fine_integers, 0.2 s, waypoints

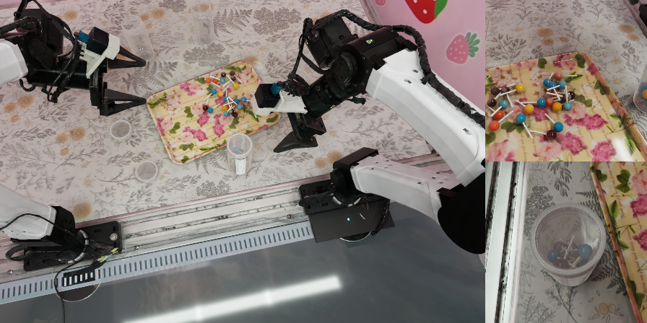R 120 -154 158, -5 68 -74, 100 3 -3, 85. L 275 97 171, -8 -93 -35, -100 8 1, 94. Camera -146 -33 710, 35 -8 -93, -20 -98 1
11954,-15352,15787,-17552,-17938,-6523,8490,27545,9708,17148,14018,-15028,9578,9434

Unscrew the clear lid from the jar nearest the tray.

11840,-15100,16478,-17229,-17904,-6954,8516,27546,9708,17150,13998,-15024,9593,9450
